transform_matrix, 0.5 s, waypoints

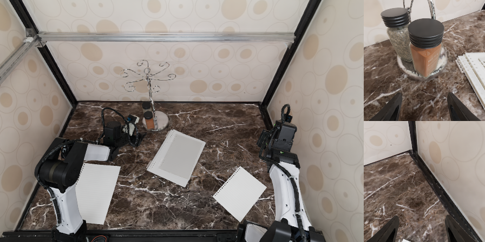R 333 -441 222, 70 -39 -60, -49 -87 0, 65. L 485 136 71, 75 -50 -44, -55 -84 1, 65. Camera -124 -57 886, 64 -2 -77, -1 -100 1
right matrix: 0.518 -0.491 0.700 0.333 -0.295 -0.871 -0.393 -0.441 0.803 -0.003 -0.596 0.222; gripper: 0.065
left matrix: 0.372 -0.549 0.748 0.485 -0.235 -0.835 -0.497 0.136 0.898 0.009 -0.440 0.071; gripper: 0.065

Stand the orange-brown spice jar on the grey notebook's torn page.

right matrix: 0.519 -0.491 0.700 0.332 -0.295 -0.871 -0.393 -0.441 0.802 -0.003 -0.597 0.222; gripper: 0.066
left matrix: 0.337 -0.548 0.765 0.492 -0.214 -0.836 -0.505 0.133 0.917 0.006 -0.399 0.082; gripper: 0.066
